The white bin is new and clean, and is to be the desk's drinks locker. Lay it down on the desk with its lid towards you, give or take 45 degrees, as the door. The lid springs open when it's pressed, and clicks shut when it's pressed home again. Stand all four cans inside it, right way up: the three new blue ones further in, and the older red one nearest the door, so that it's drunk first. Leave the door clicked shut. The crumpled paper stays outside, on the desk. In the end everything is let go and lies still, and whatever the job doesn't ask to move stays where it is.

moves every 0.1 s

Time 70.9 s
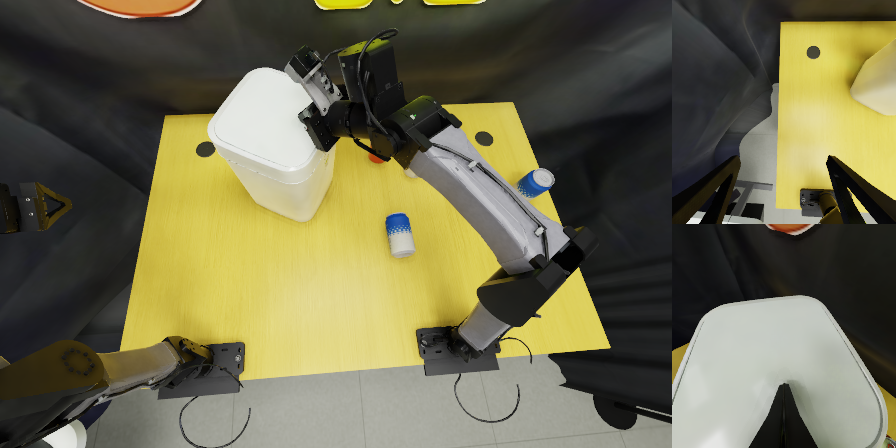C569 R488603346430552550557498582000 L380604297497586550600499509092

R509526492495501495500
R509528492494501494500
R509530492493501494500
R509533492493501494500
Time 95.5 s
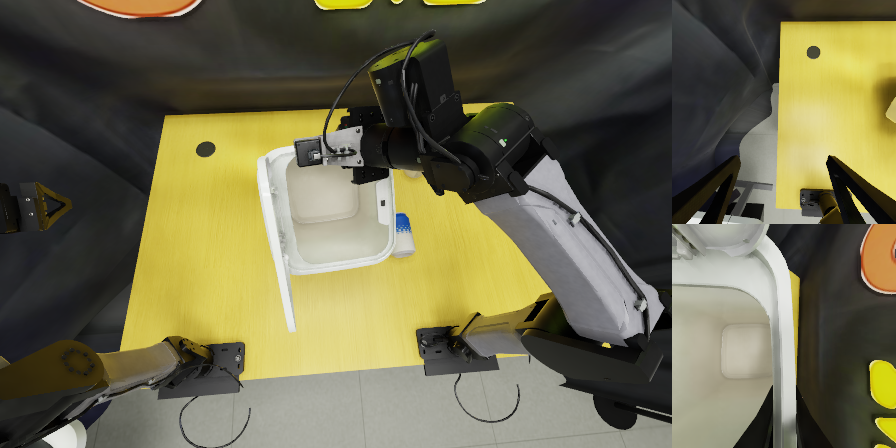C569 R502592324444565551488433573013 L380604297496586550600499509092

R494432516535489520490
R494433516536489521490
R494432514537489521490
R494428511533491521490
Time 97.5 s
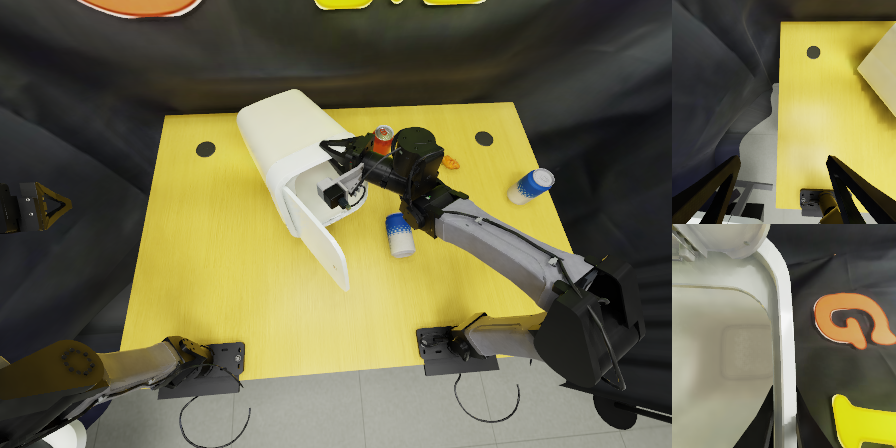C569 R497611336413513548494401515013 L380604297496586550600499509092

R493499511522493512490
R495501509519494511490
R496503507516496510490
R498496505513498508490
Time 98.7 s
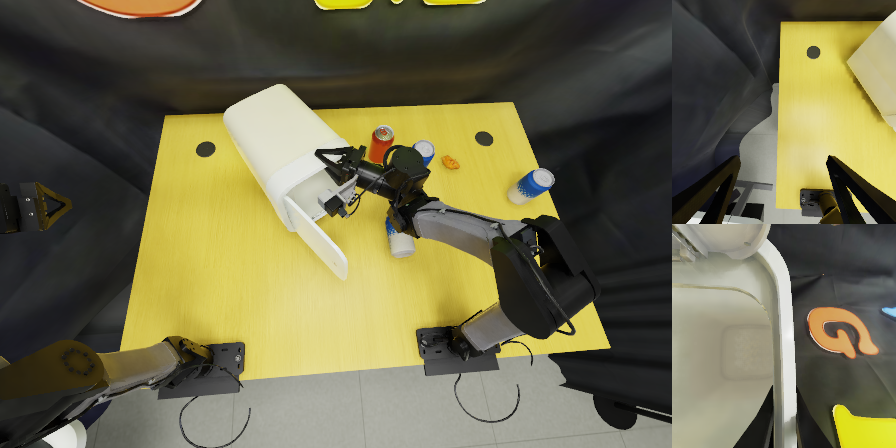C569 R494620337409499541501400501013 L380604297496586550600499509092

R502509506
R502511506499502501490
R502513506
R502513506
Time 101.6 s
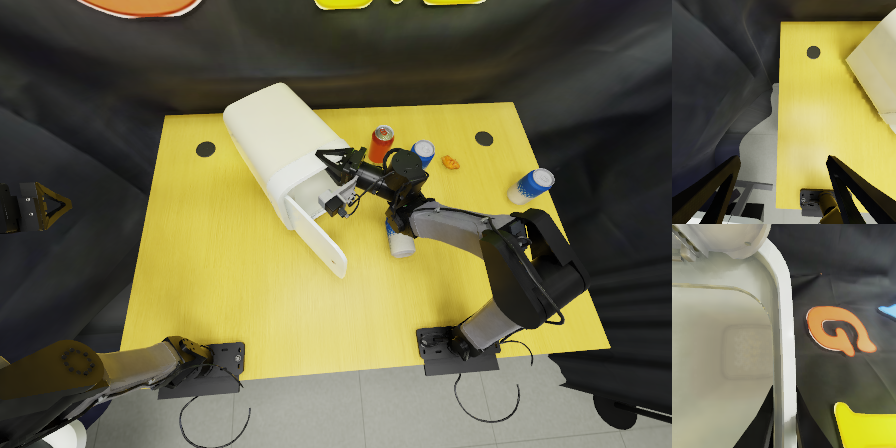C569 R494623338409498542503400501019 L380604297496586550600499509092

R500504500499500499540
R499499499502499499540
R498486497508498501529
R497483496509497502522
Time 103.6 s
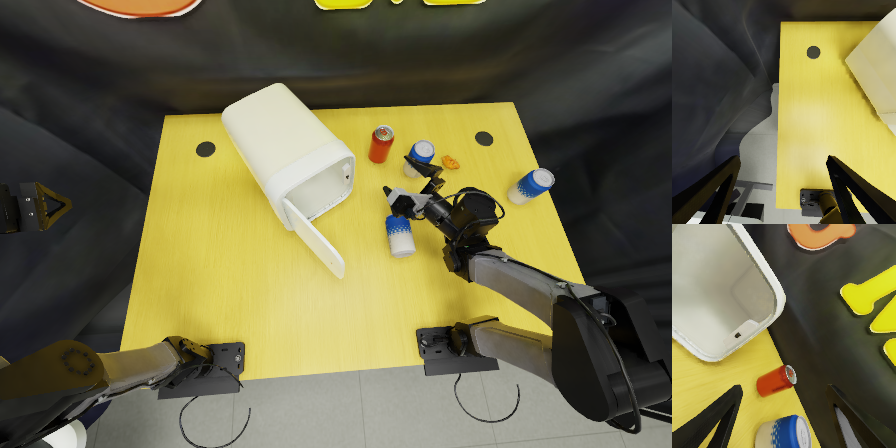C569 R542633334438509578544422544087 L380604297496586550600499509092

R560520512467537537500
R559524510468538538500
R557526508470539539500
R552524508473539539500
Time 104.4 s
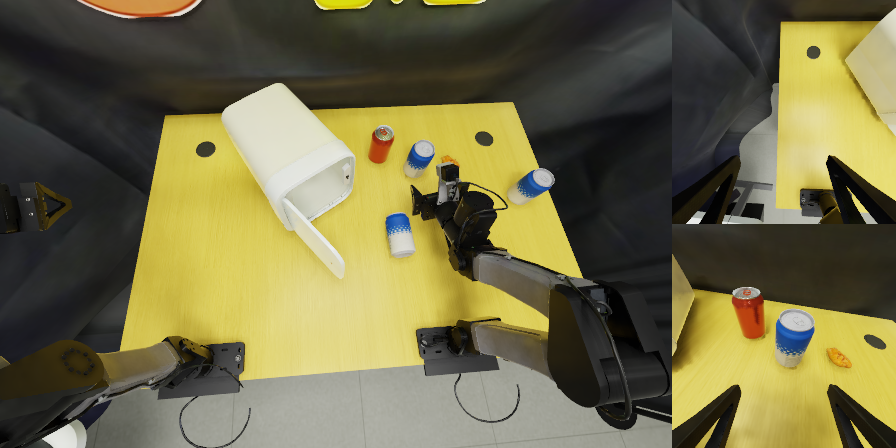C569 R569656339485539591597491520089 L380604297496586550600499509092

R507510519500509511500
R504491517506505507500
R503479516509504504500
R502473515511503503500
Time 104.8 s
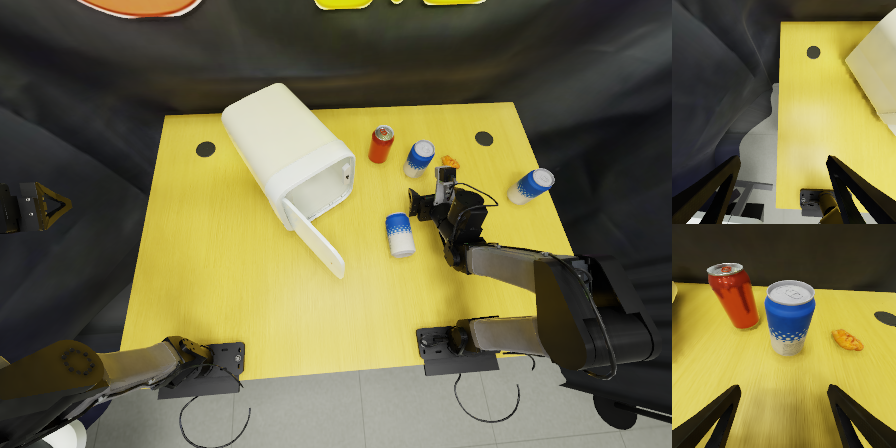C569 R570663340487544589599497516089 L380604297496586550600499509092

R502473514510502502500
R501475512509502502500
R501477512509502502500
R501480510508502501500
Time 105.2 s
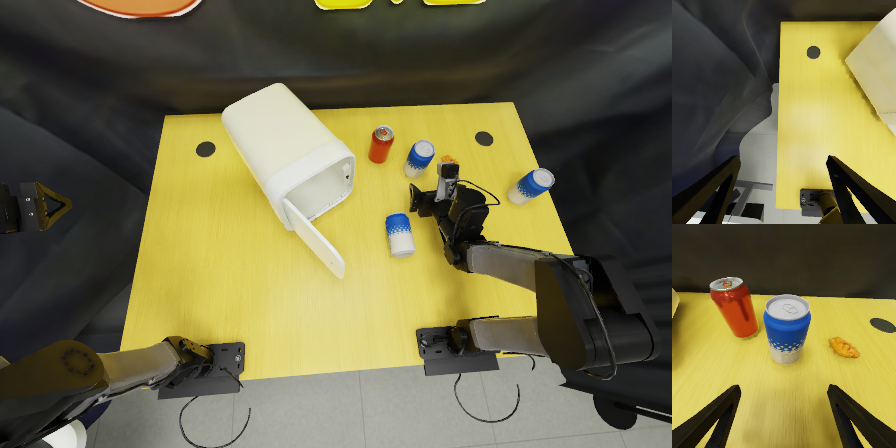C569 R570659342488539591599498514089 L380604297496586550600499509092

R501485506506501501500
R500492503
R500496501
R500498500
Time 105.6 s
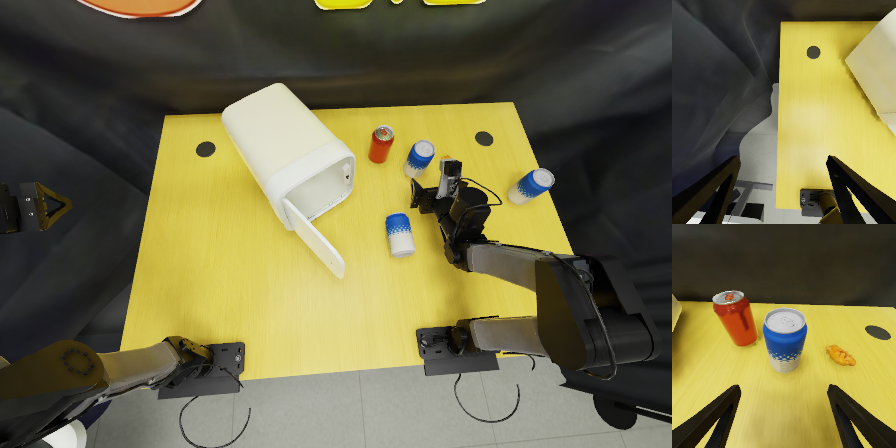C569 R570657344488536593599498513089 L380604297496586550600499509092

hold
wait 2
R498507512502500500500
R497514525505499500500
R495522534506499501500
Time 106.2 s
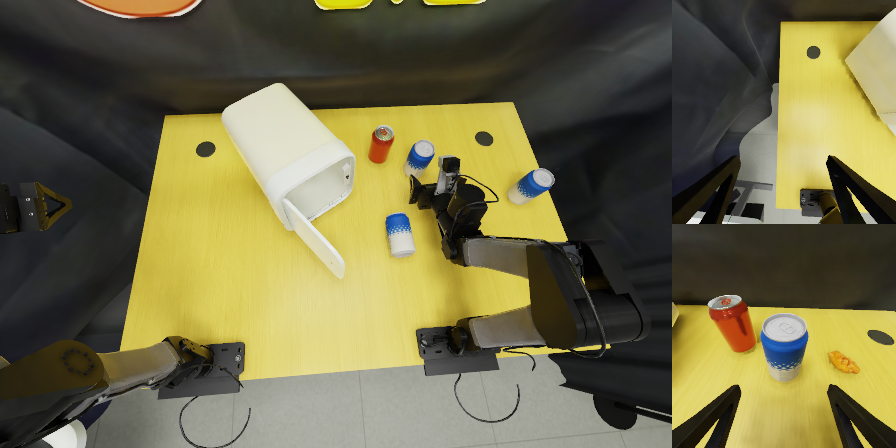C569 R569659348488533594599498513089 L380604297496586550600499509092

R495524532506499501500
R495511523507499501500
R495503520508499501500
R495503518507499501500
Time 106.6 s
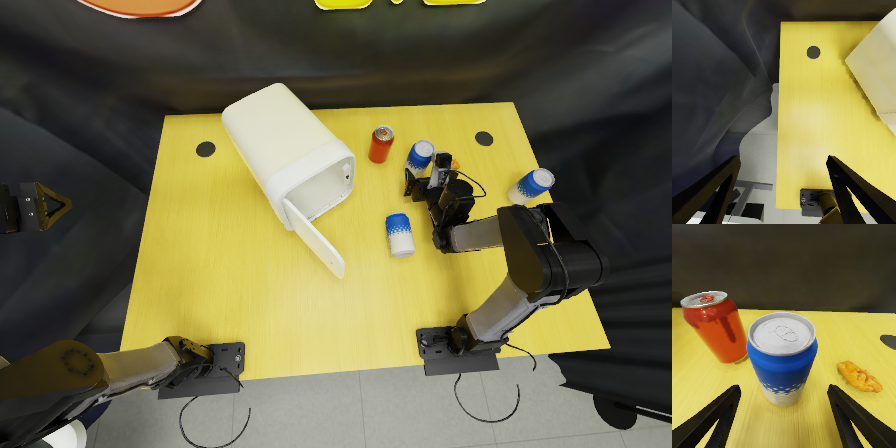C569 R569663357488527596599498513089 L380604297496586550600499509092

R495509517504499500500
R495513511
R495513508500498500500
R495514506
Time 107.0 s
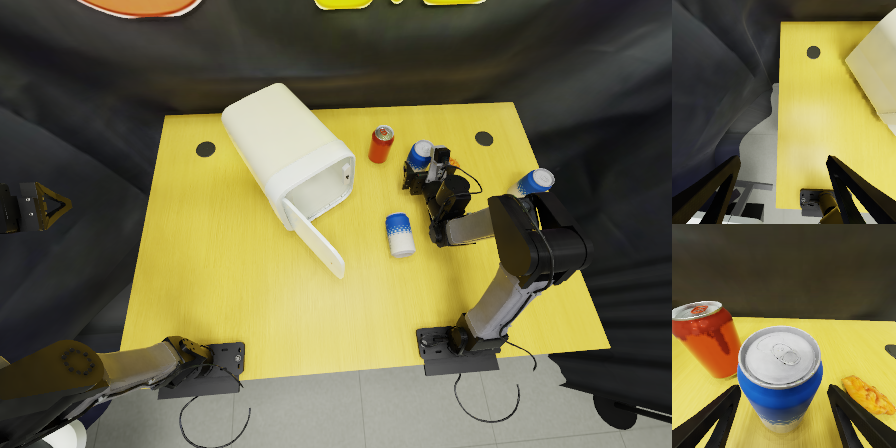C569 R568663362488522597599498512089 L380604297496586550600499509092

R495516506
R495517506498498500500
R495517506
R495517505499498500500
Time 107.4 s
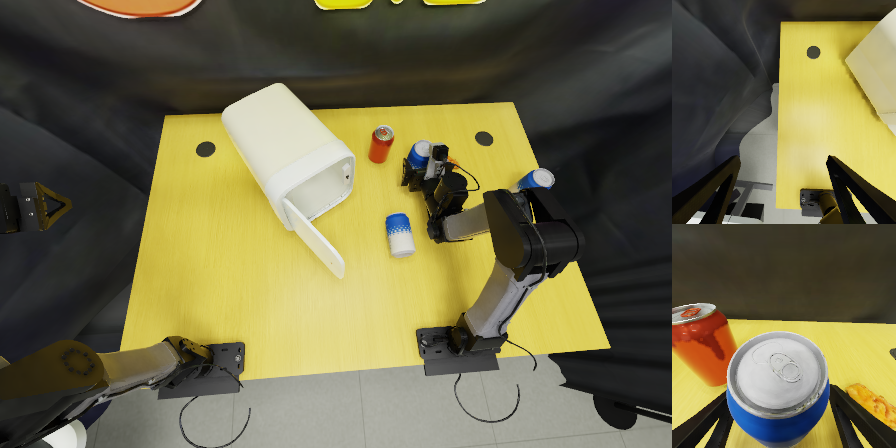C569 R568664365488521597599498512089 L380604297496586550600499509092

R495517502
R495516500497498500500
R495514498497498500500
R495513498497498500500
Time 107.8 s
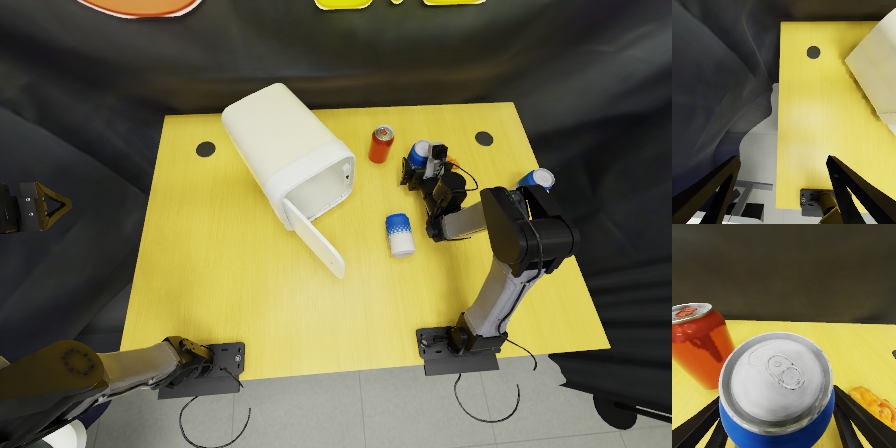C569 R568664366488520597599498512089 L380604297496586550600499509092

R495514497497498500500
R495514497497498500500
R496513497497498500500
R497510498
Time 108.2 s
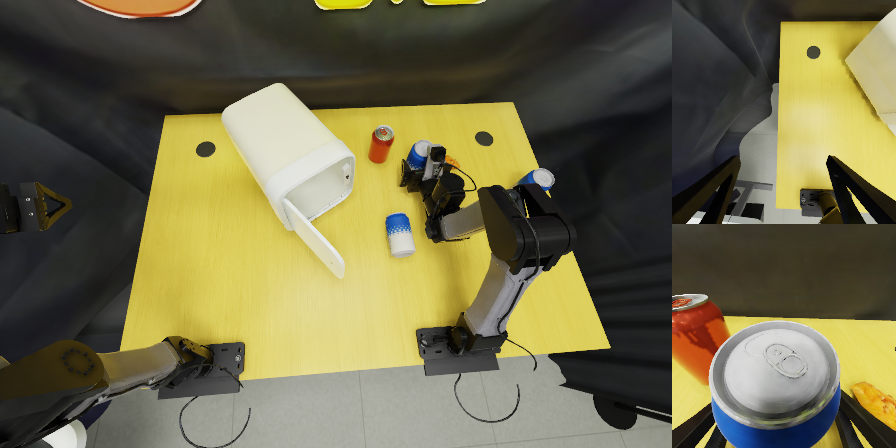C569 R568667365489522597599498512089 L380604297496586550600499509092

R498505498
R498503499
R498501499
R499501499
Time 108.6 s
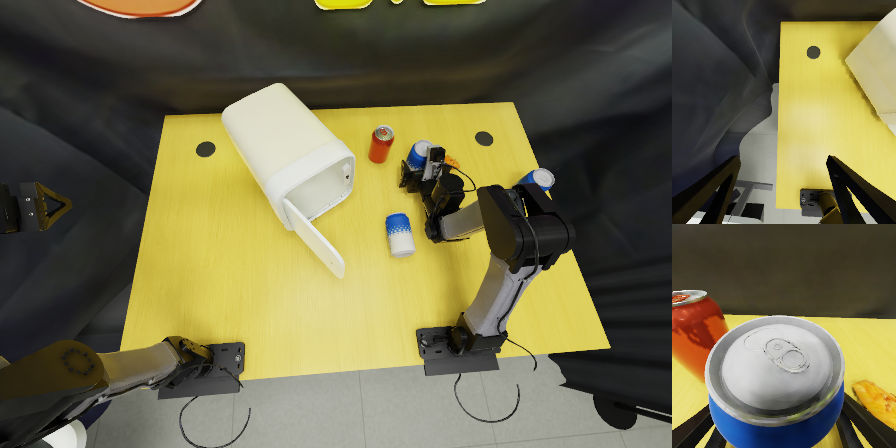C569 R568668365488522597599498513089 L380604297496586550600499509092

hold
hold
hold
hold
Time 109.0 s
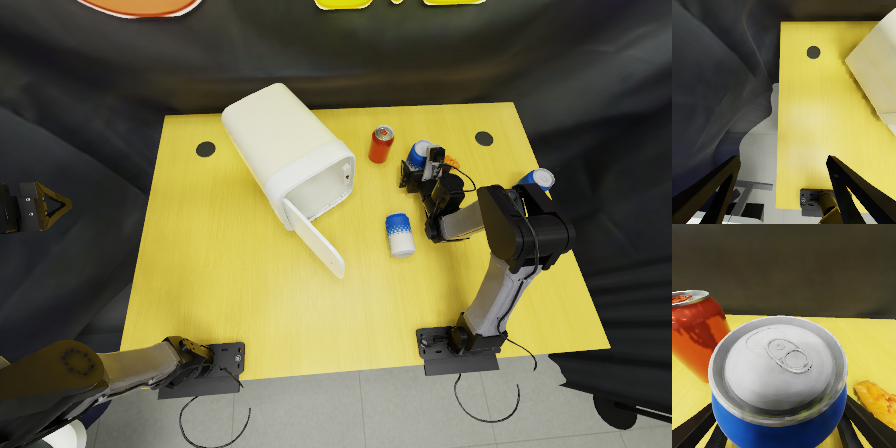C569 R568667365488522597599498513089 L380604297496586550600499509092

R500501499499500500460
R500501499499500500460
R500501499499501500481
R501501499499501500485
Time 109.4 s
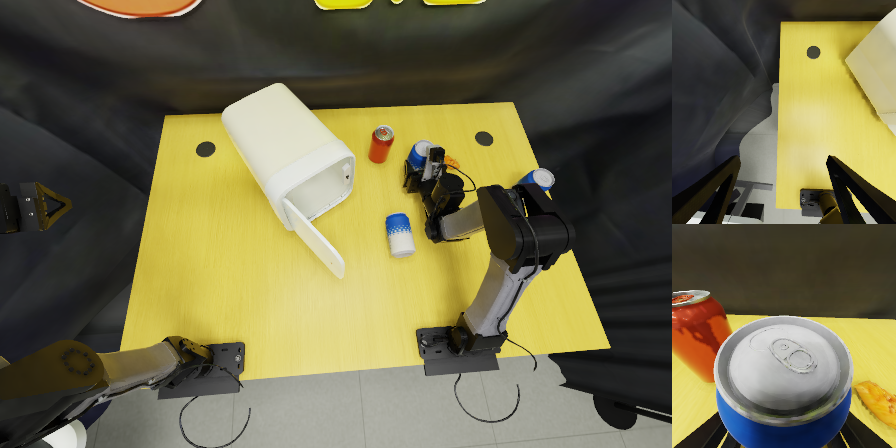C569 R568668365487522597599498514066 L380604297496586550600499509092

R501501499499501500485
R501501499499501500485
R501492500
R500483501
R497462500502500499490
R494440500506500499490
R481421491514497499490
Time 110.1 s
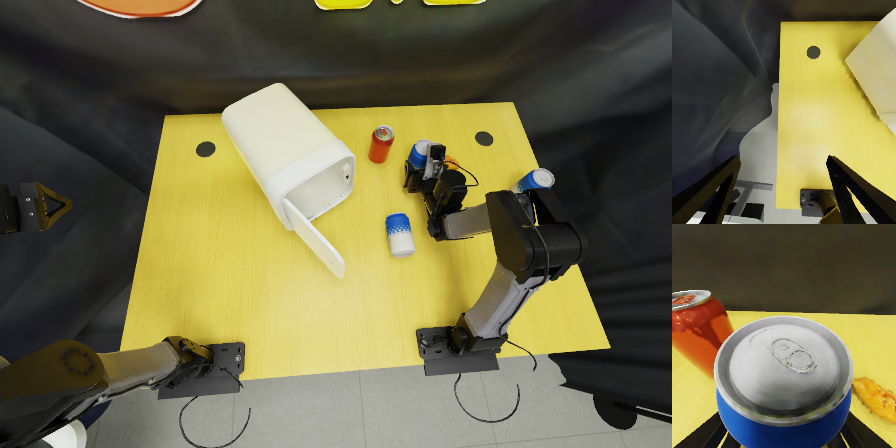C569 R567665364487527595599498514066 L380604297496586550600499509092

R469405485522495499490
R456413473526492499490
R450428466526491499490
R451444460523491499490
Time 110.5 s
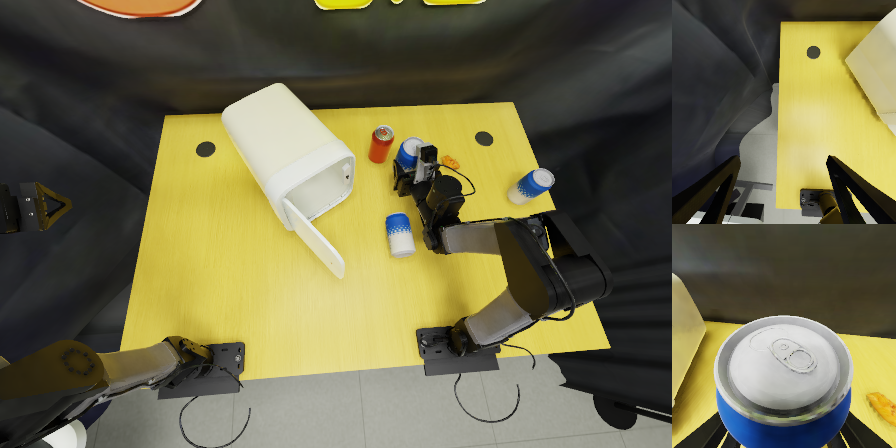C569 R552653354476519595597496525066 L380604297496586550600499509092

R453448459522491499490
R456446459520491500490
R456443460520491502490
R454449462515490503490
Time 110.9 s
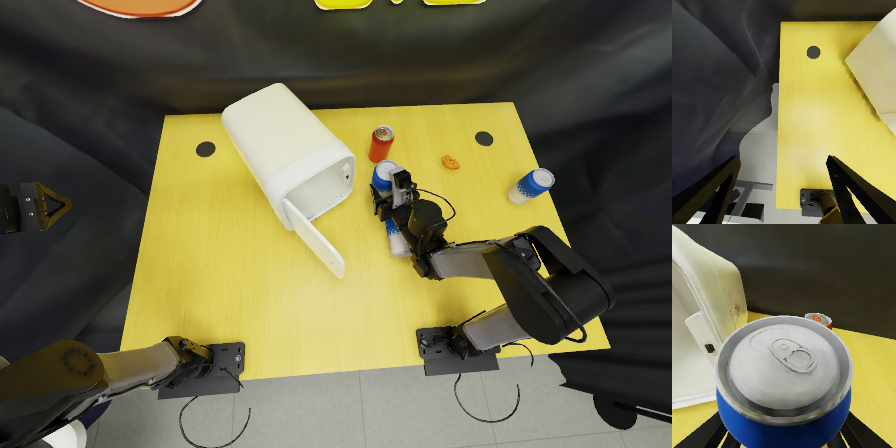C569 R535653338462520591592492540066 L380604297496586550600499509092

R452459463510490504490
R451469465505490505490
R450479466500489506490
R454489471497489506490
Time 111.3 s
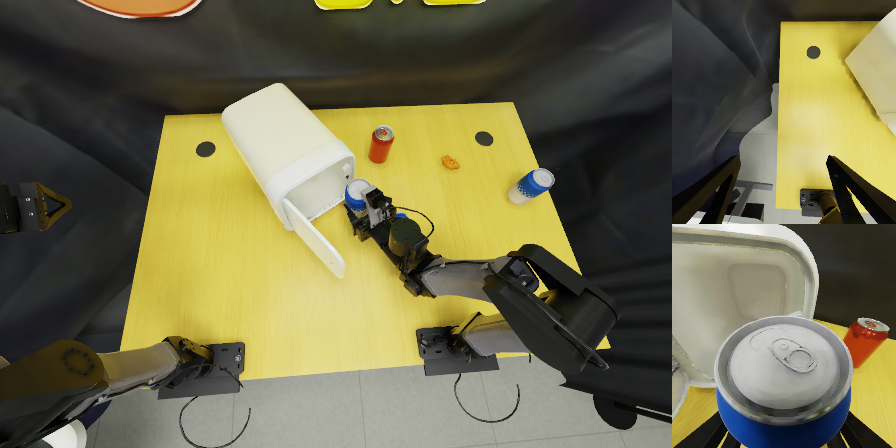C569 R518654324448523582583493555066 L380604297496586550600499509092

R456492477498489506490
R465493489500492505490
R470496497501493504490
R479490503503496505490
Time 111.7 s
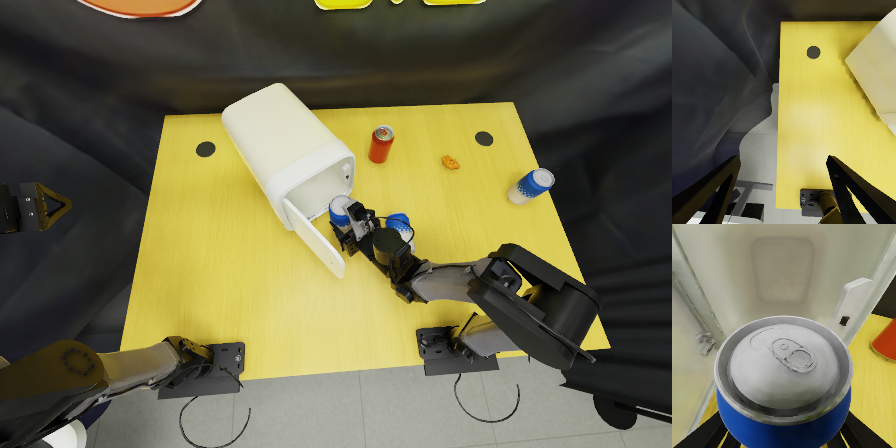C569 R510661318442532575578496562066 L380604297496586550600499509092

R484481505505497507490
R485471506507498508490
R485468507508498509490
R485468507508498509490
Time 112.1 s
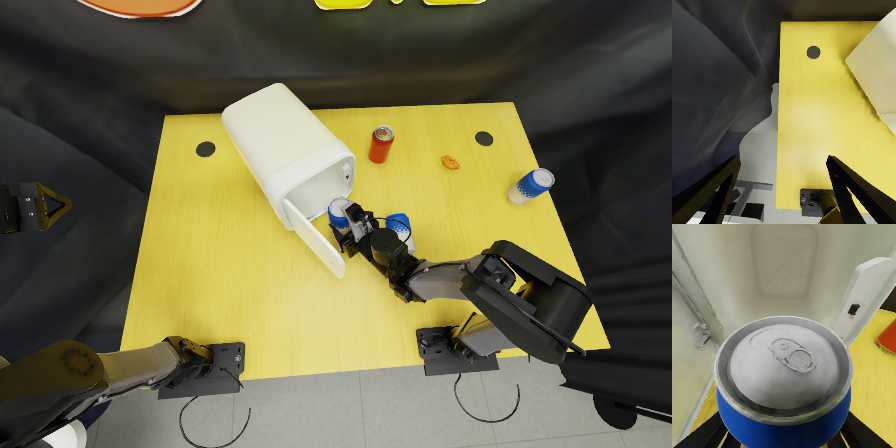C569 R510663318442534574578496563066 L380604297496586550600499509092

R486468507508498509490
R487470506508499508490
R492476504507499507490
R495481503505500505490
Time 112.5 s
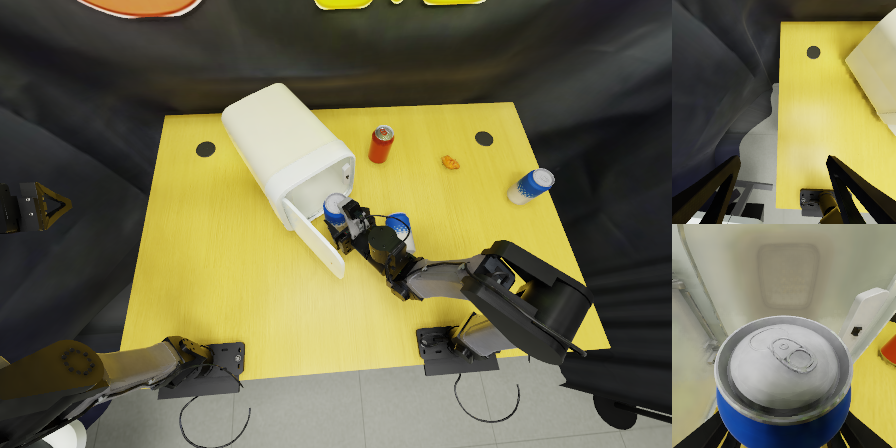C569 R506658319439528574577497564066 L380604297496586550600499509092

R499486502504500504490
R500491502502500502490
R500493501
R501495501
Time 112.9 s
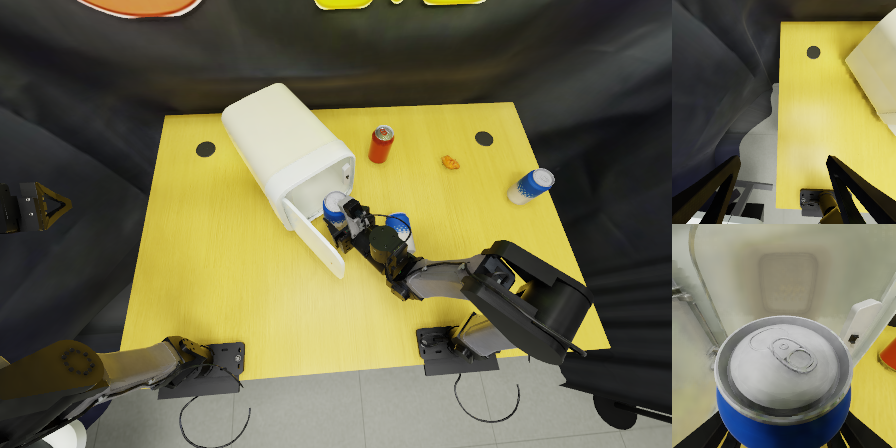C569 R506657319439526575577497564066 L380604297496586550600499509092

R501496501
R501496501
R501497501
hold
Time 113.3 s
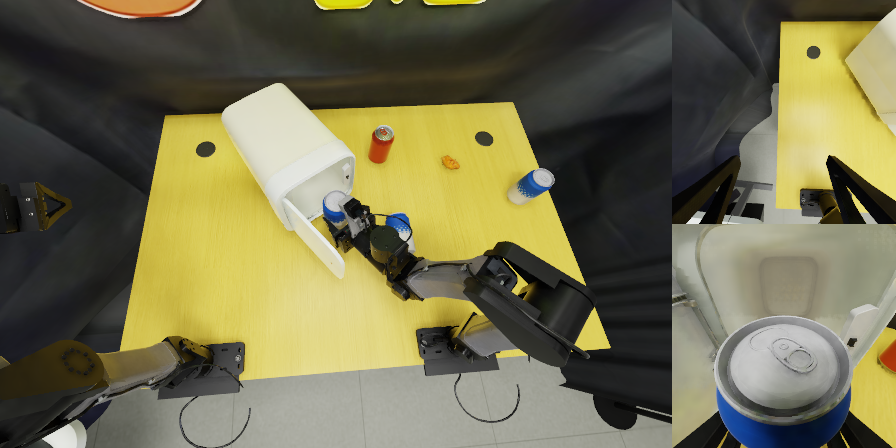C569 R506656319438524575577498564066 L380604297496586550600499509092

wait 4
R500502500
R500502500
R500502499
R501503499
R501503499
R495505506500501500490
R488508512
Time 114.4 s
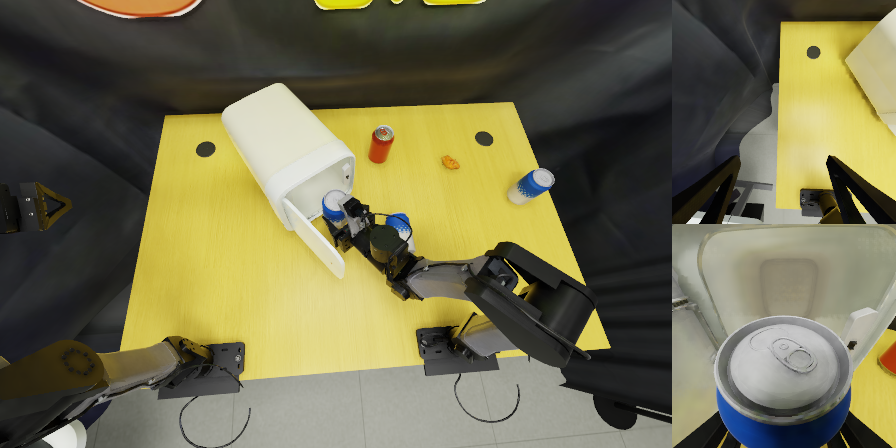C569 R505654320438523575577498564066 L380604297496586550600499509092

R483510519501502500490
R482518521
R485520521499503499490
R486516521499503499490
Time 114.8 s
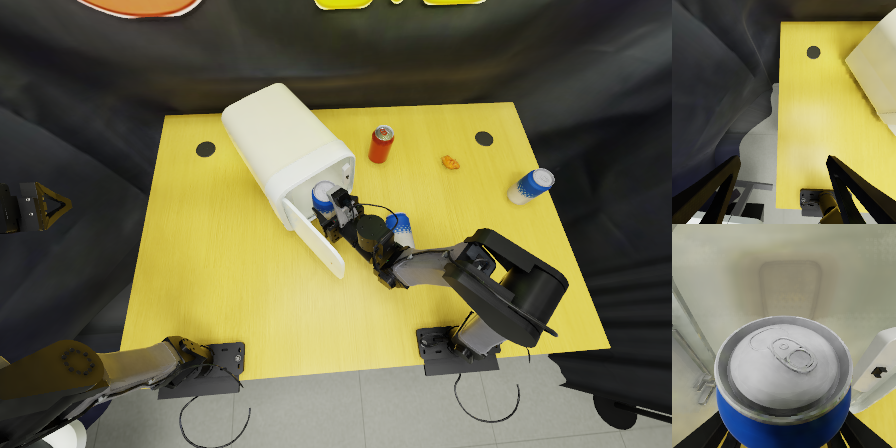C569 R498655326438522575577498564066 L380604297496586550600499509092

R487514522500503499490
R488515523499503499490
R489521522498503497490
R490526523497503496490
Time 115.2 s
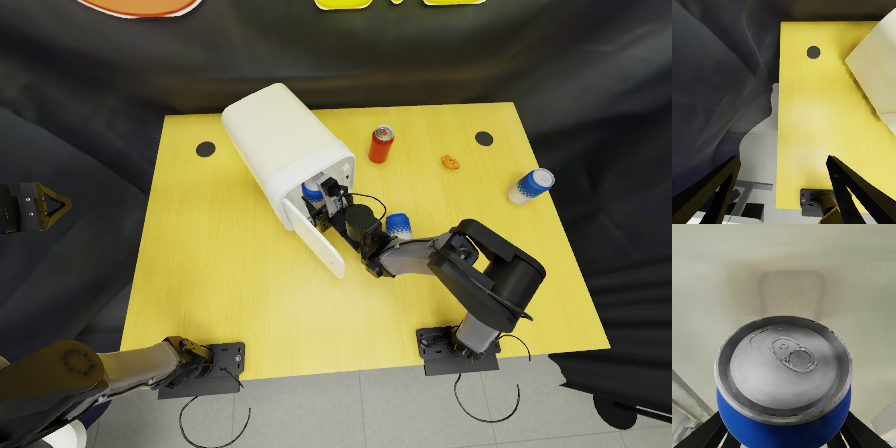C569 R491653333437518576577499564066 L380604297496586550600499509092

R496528517496503495490
R499532514496503495490
R501535511496502495490
R501533510496502496490
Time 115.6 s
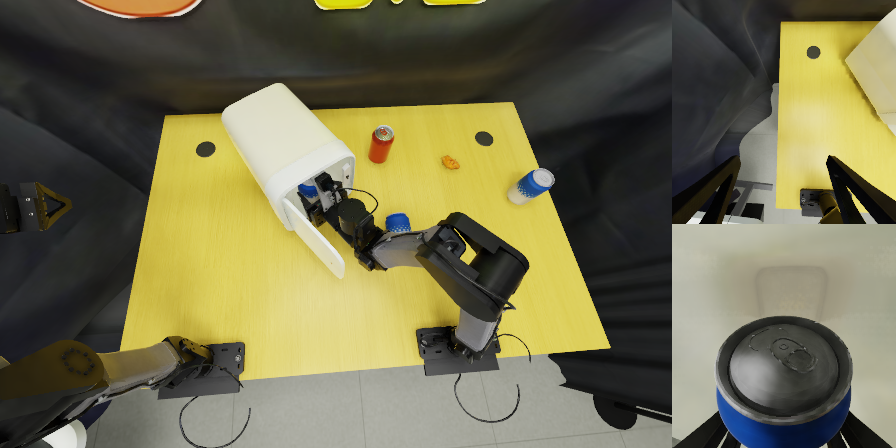C569 R489656336438519576578499563066 L380604297496586550600499509092

R503533508496502496490
R504529505497502497490
R504529504498502497490
R504529504498502498490
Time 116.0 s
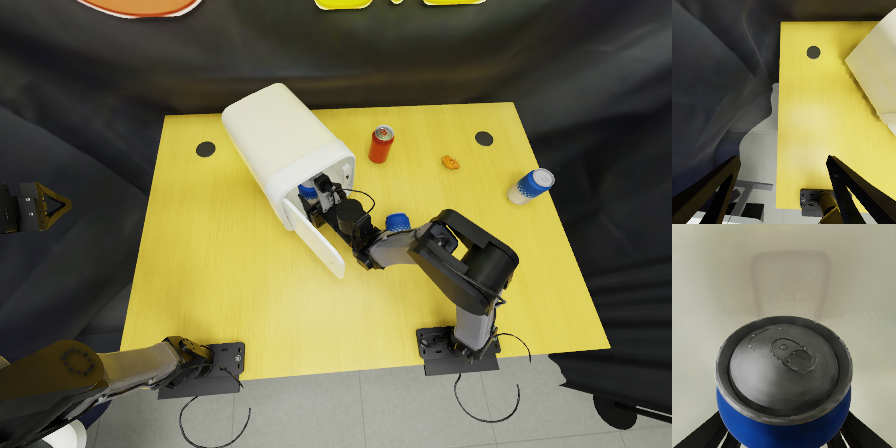C569 R489660337439522576578498563066 L380604297496586550600499509092

R504526504
R503523504
R503518504
R503515504
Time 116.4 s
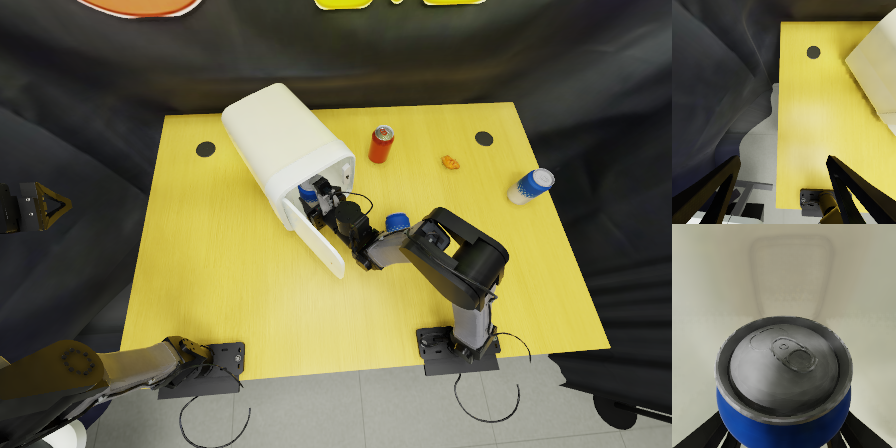C569 R489664337439524576578498563066 L380604297496586550600499509092

R503513504
R503511504
R504512504
R504513504
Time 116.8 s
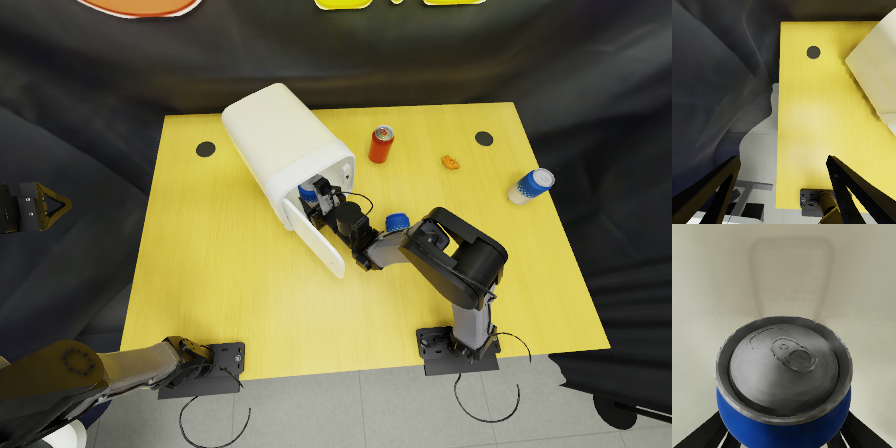C569 R489664337439523576578498563066 L380604297496586550600499509092

R504513504
R504512503
R503508502
R503508501
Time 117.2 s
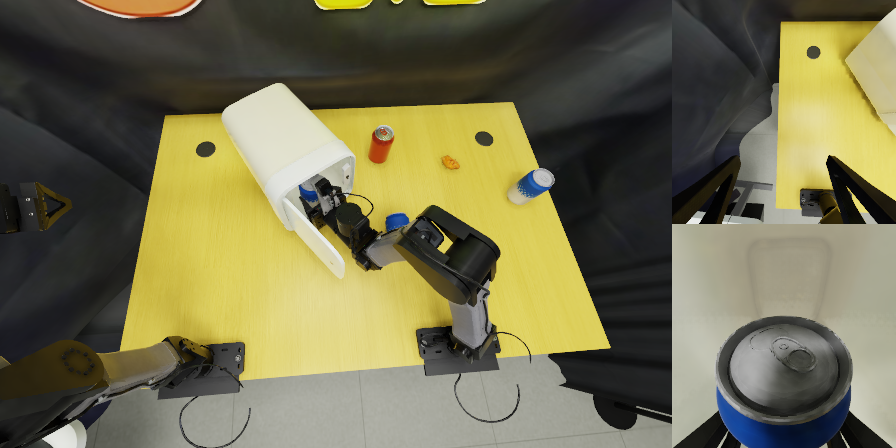C569 R489665338439521577578498562066 L380604297496586550600499509092

R503508500
R502508499
R502508499498500498490
R502508499498500498490
R502508499498500498490
R502508499498500498490
R502508499498500498490
R502507499498500498490
R502507499498500498490
R502508499498500498490
R502507499
R502507499
R502507499
R502507499
R502507499
R502507499
R502506499498501498515
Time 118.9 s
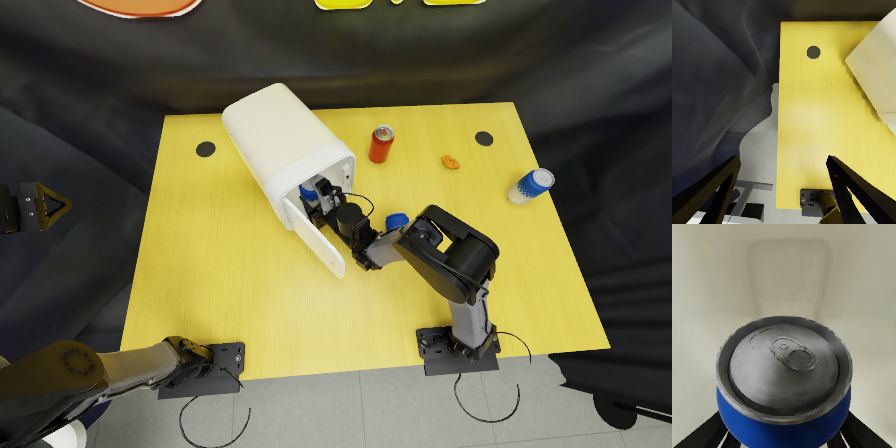C569 R489665338439520577578498562067 L380604297496586550600499509092

R502506499498501498515
R502505499499501498512
R499499498
R499491495500500499500
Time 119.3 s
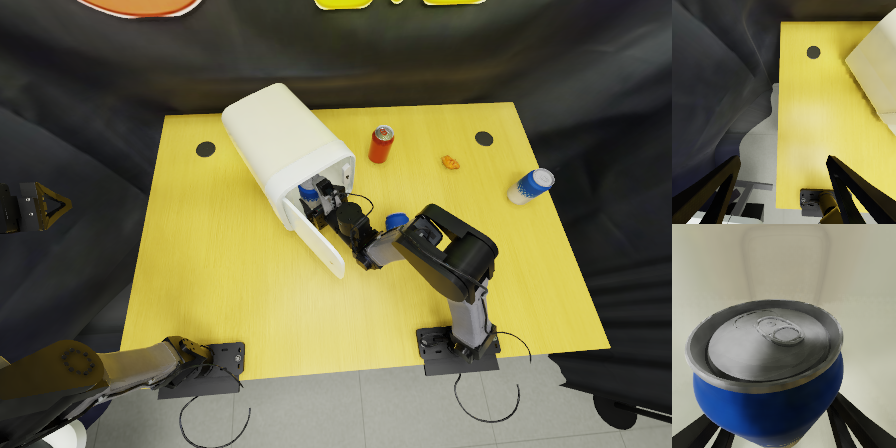C569 R491668339441524577579498561080 L380604297496586550600499509092

R501486492499499498500
R506477485
R511463479
R514456474502498503500
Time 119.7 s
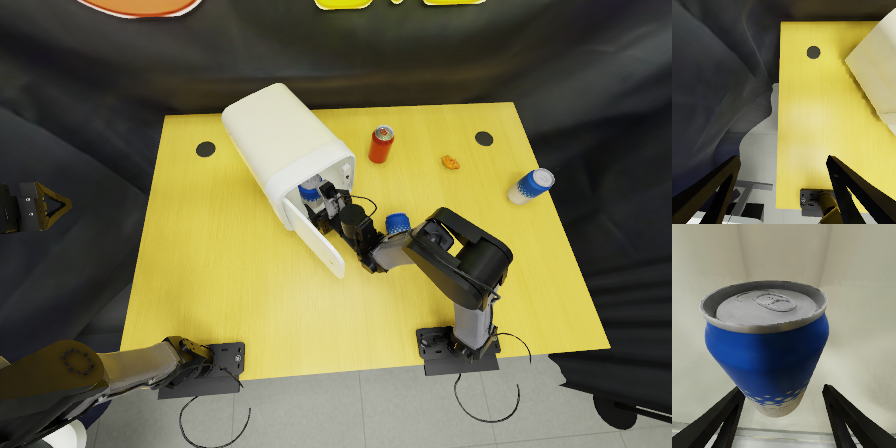C569 R495668334442530576579497561080 L380604297496586550600499509092

R515459472503498503500
R520471467500498501500
R523480463497498498500
R524483466493498496500
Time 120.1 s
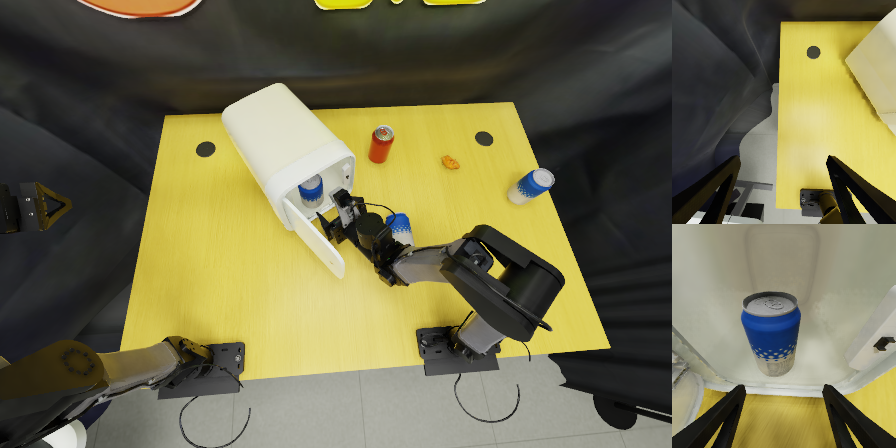C569 R504663325443534575579496562080 L380604297496586550600499509092

R522484470491499495500
R519488479488500495500
R519496484485501494500
R518500487483502494500
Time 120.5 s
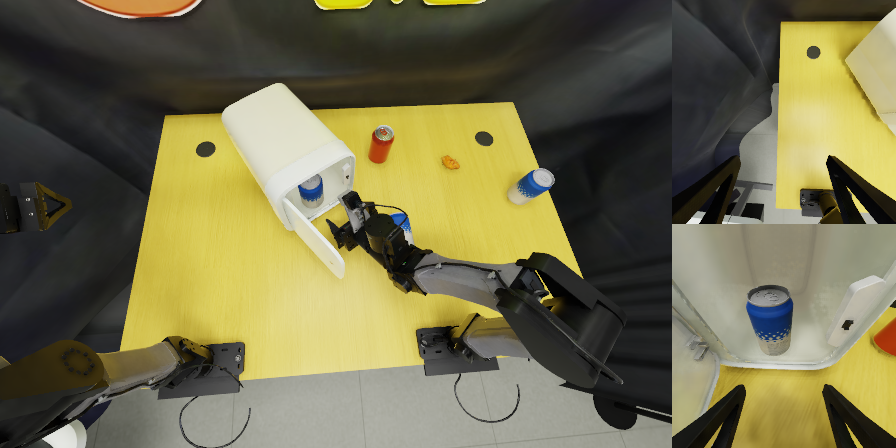C569 R510660320447546571579497561080 L380604297496586550600499509092

R518497490483503494500
R515488493484503496500
R514483493484503497500
R516484491483504497505
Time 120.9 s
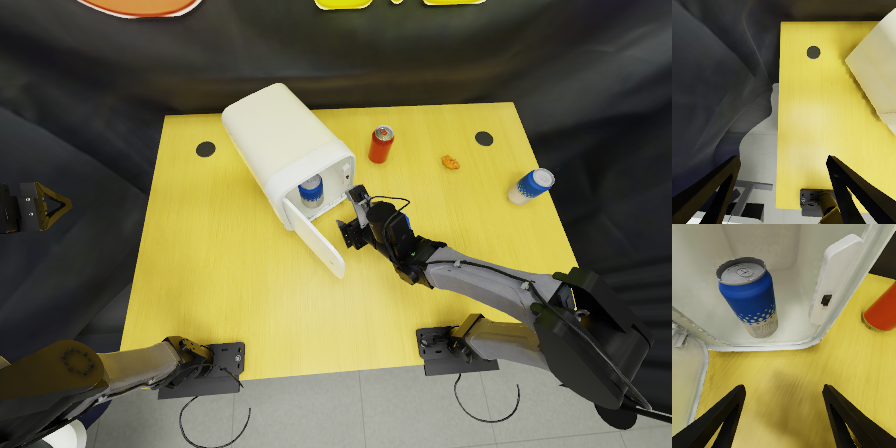C569 R517660319456561566583500556081 L380604297496586550600499509092

R518486488483504497505
R519486486482504496500
R520485485481505496500
R521483485481505496500
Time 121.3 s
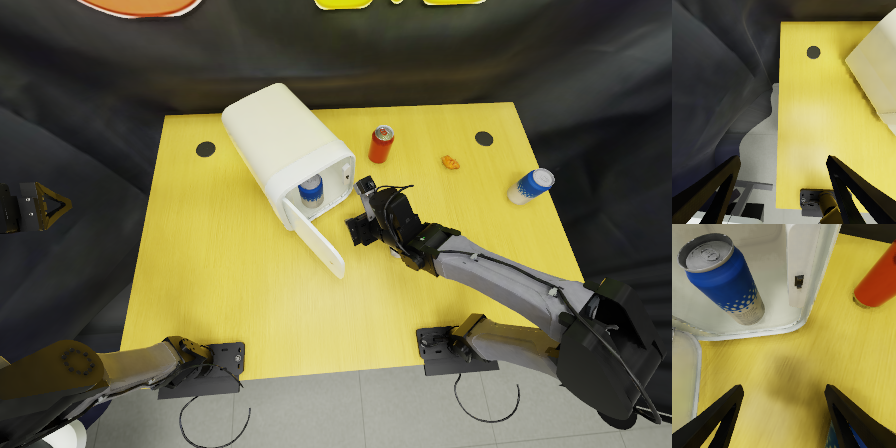C569 R523658318465575556587503549084 L380604297496586550600499509092

R522482484480506496500
R524482482479506496505
R524482481478506495505
R525485479477506494500
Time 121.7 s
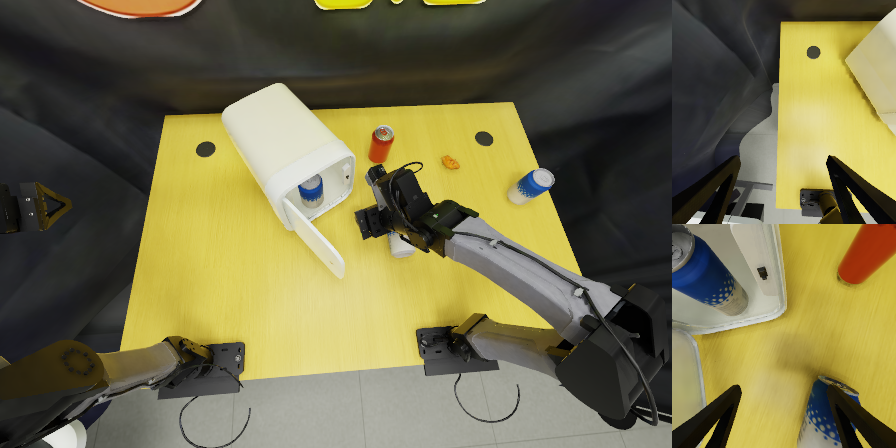C569 R531653317474586545591506541088 L380604297496586550600499509092

R525489477475507493500
R526494475472507492500
R527495473471508491500
R528493472470508491500
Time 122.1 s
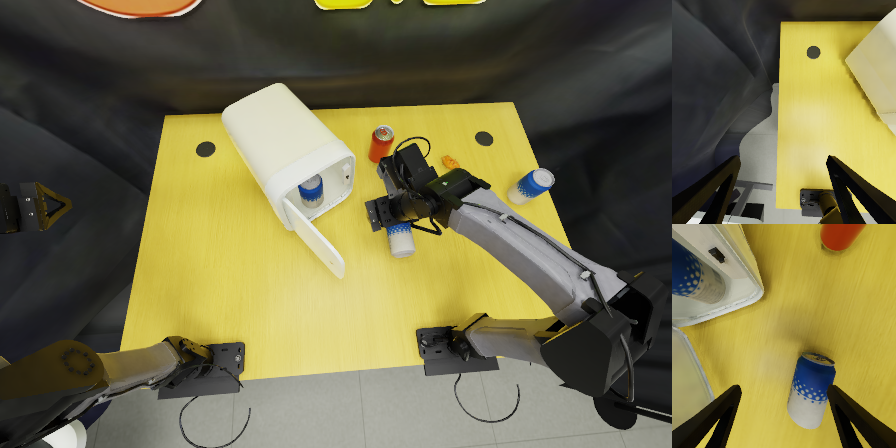C569 R538650315485595527595506531088 L380604297496586550600499509092

R527491470469508491500
R527490470468508490500
R526489469467509490500
R524492470469509491500
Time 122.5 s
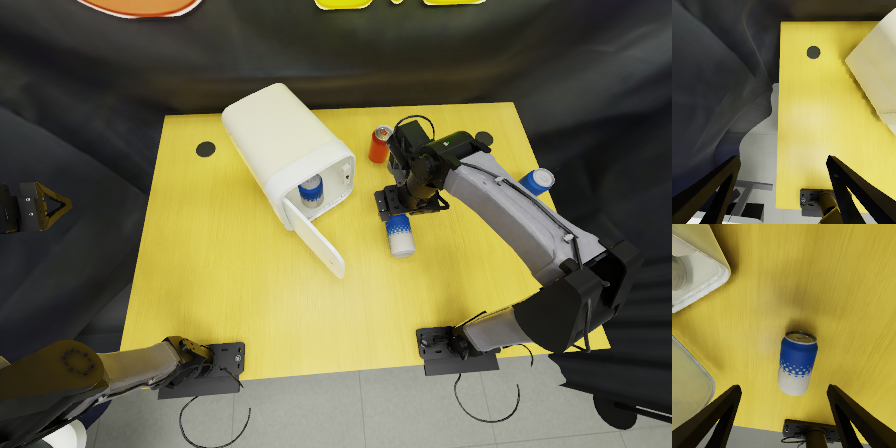C569 R545648315496600504598503520088 L380604297496586550600499509092

R522493471471509492500
R517501471476507494500
R512506473481505496500
R507503475487503498500
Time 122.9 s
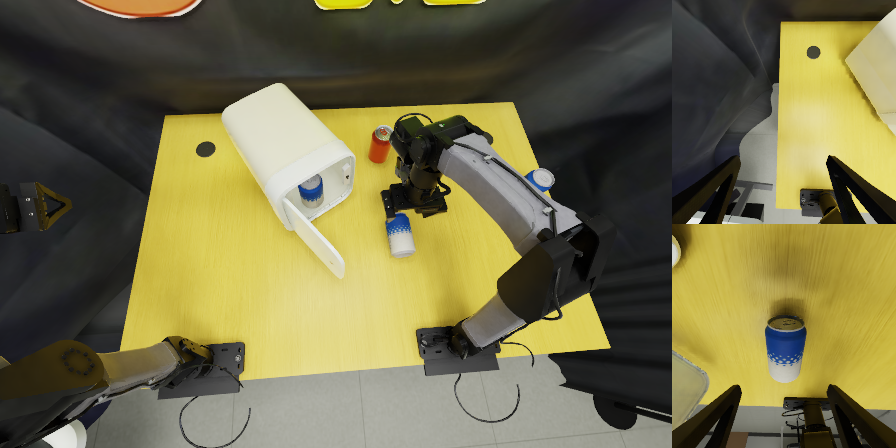C569 R549649312502599487599499514088 L380604297496586550600499509092

R504500479490502499500
R503499480491502499500
R503498480491502500500
R503498480491501500500
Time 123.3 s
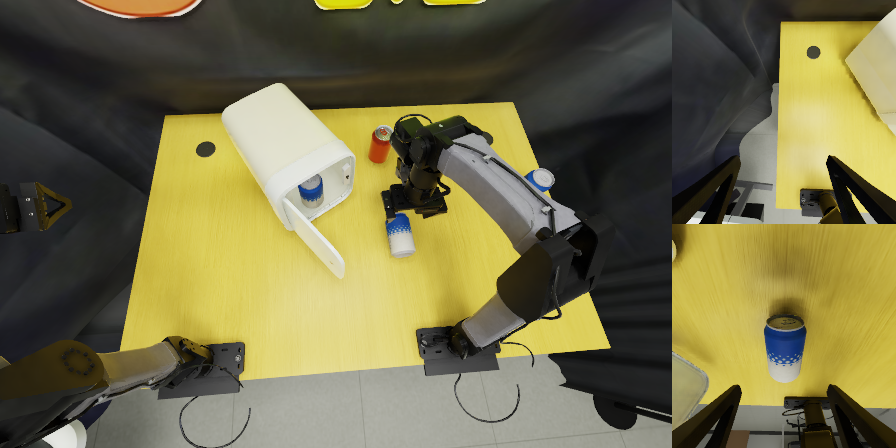C569 R550650312502599486599499513088 L380604297496586550600499509092

R503498480491501500500
R503498482492501499500
R502498487495501499500
R501498492497500500500
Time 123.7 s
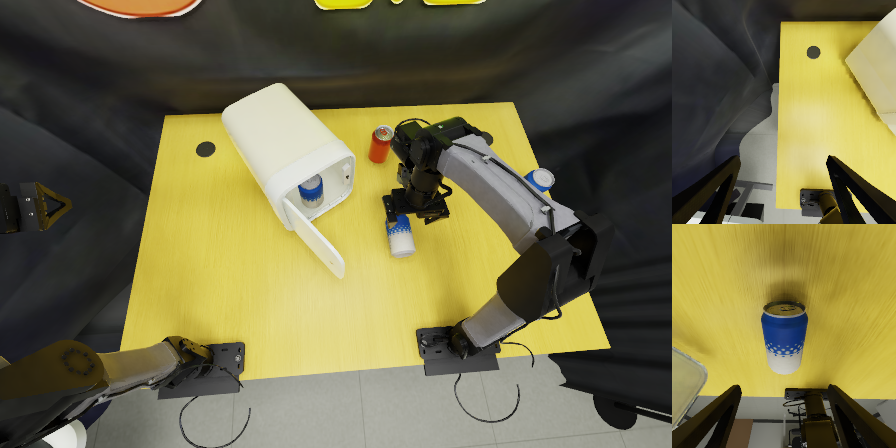C569 R550650308503598480599500512088 L380604297496586550600499509092

R501498496
R500498499
hold
R500498501
R500498501
R500498501
R500498501
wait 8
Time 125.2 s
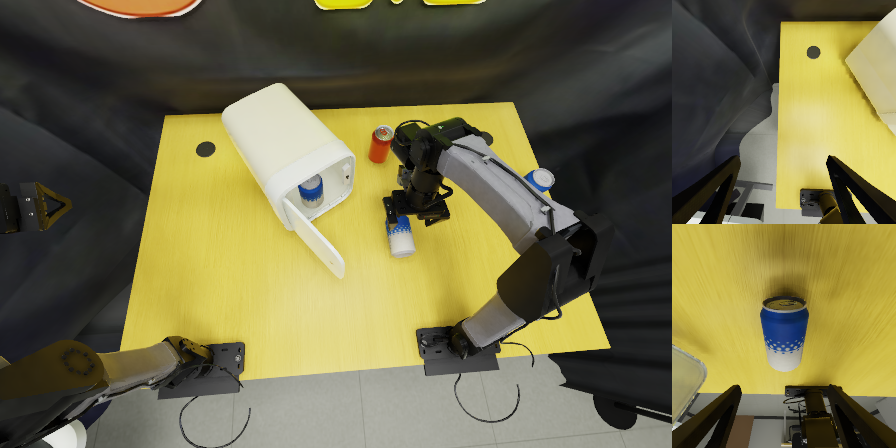C569 R550650307503598478599500512088 L380604297496586550600499509092

hold
hold
hold
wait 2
R500513499
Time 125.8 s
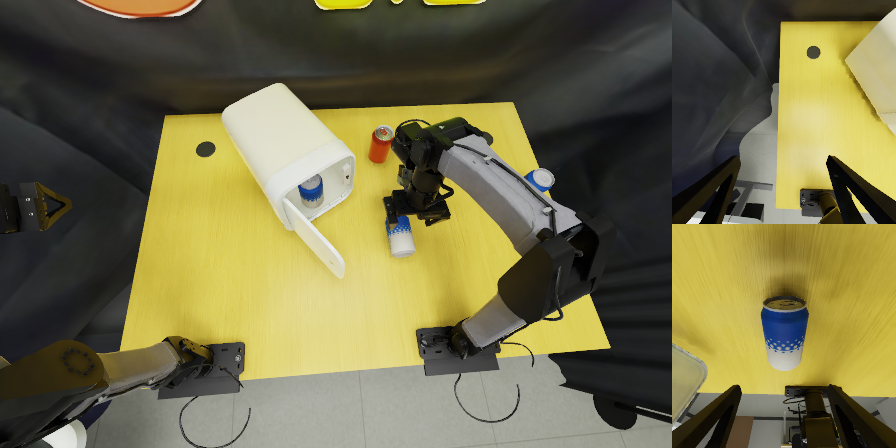C569 R550649307503598479599500512088 L380604297496586550600499509092

R500526497
R499535497
R497535502503501501500
R495524508505501501500
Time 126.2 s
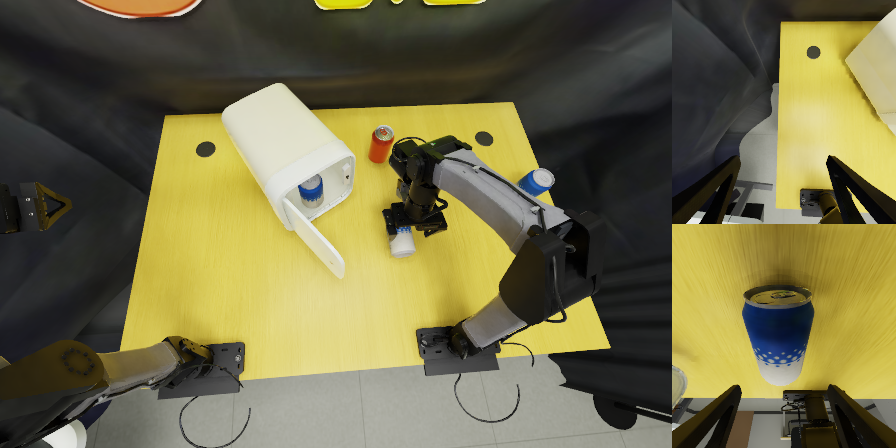C569 R552659303504597475599499512088 L380604297496586550600499509092

R494521509506501502500
R494519508505501502500
R495520504504501501500
R495515505503501501500
